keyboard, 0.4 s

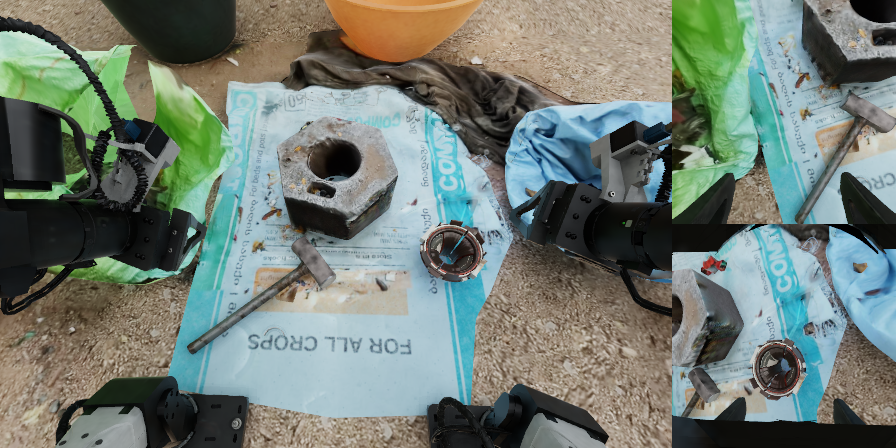R 247 361 192, -15 83 54, 91 32 -25, 66. L -226 356 202, 16 83 53, 94 4 -34, 76. Camera 556, -3 88 48, 100 3 0

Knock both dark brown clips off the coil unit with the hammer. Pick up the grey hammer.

R> a4 f41 s11 i3 e5 j7 x9 L> d24 f40 s14 i4 e8 x6
